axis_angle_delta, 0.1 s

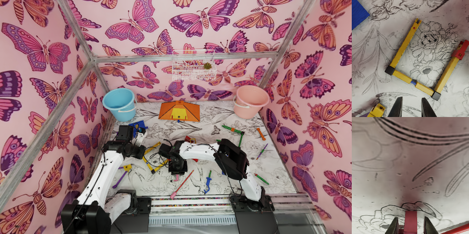R 151 68 17, -19 4 -98, 0 -100 -4, 26. L 239 257 145, 38 -21 -90, -37 -93 6, 20. Camera -118 65 872, 63 0 -78, -2 -100 -2

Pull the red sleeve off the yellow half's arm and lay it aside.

right position: 0.6 -0.3 2.8; rotation: 0.06 0.79 -0.61 0.8; gripper: 2.6
left position: -0.3 0.4 -2.1; rotation: 0.06 0.26 0.96 16.4
